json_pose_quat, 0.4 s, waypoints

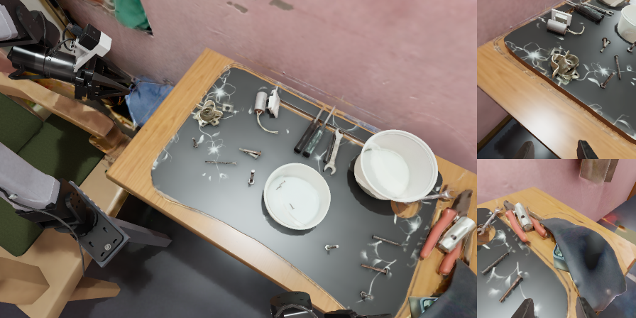R 235 -266 128, 76 -55 -35, -57 -82 5, 35. L 283 421 118, 56 -66 -50, -70 -70 14, 35. Camera 165 -11 619, 27 22 -94, 64 -77 0
{"right": {"position": [0.235, -0.266, 0.128], "rotation": [0.192, 0.788, -0.232, 0.537], "gripper": 0.035}, "left": {"position": [0.283, 0.421, 0.118], "rotation": [0.246, 0.814, -0.297, 0.435], "gripper": 0.035}}

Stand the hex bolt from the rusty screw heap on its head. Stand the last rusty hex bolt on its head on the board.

{"right": {"position": [0.237, -0.273, 0.148], "rotation": [0.199, 0.783, -0.234, 0.540], "gripper": 0.036}, "left": {"position": [0.278, 0.432, 0.122], "rotation": [0.265, 0.827, -0.268, 0.416], "gripper": 0.036}}
